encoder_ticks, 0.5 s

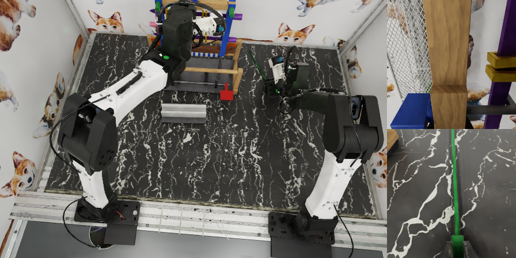R joints 7 126 73 11 -14 -12, 541 -229 16, 70 28 -66, 38 -93 0, 11. L joints -29 110 91 18 -29 90, 558 102 337, 100 2 -3, -3 2 -100, 20. Camera -33 35 801, 40 3 -92, 8 -100 1
2131,3477,2874,2171,1894,1907,11,1713,3302,3084,2249,1723,3067,20

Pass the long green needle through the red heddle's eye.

2135,3389,2889,2080,1855,1958,0,1716,3289,3054,2324,1724,3059,0
